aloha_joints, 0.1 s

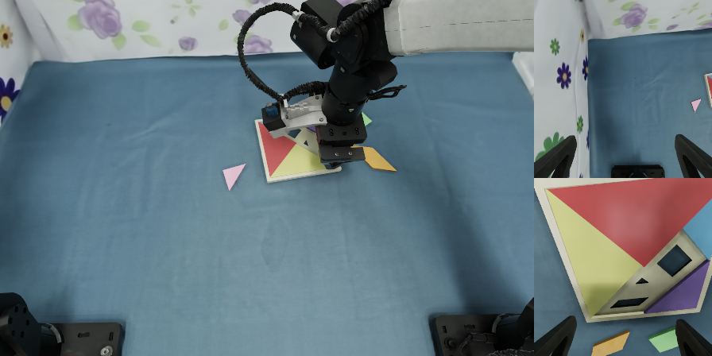R joints 35 114 80 -51 2 -59, 315 -91 37, 8 2 -100, 99 7 8, 92. L joints 12 78 99 -85 6 12, 277 351 316, 46 -1 -89, -2 -100 0, 94. Camera -5 31 497, 47 -3 -88, -2 -100 3
[0.213, 1.364, 1.732, -1.477, 0.103, 0.209, 1.00, 0.618, 1.994, 1.392, -0.887, 0.027, -1.025, 0.98]

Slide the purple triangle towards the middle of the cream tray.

[0.213, 1.364, 1.732, -1.477, 0.103, 0.209, 1.00, 0.618, 2.006, 1.394, -0.891, 0.023, -1.030, 0.99]
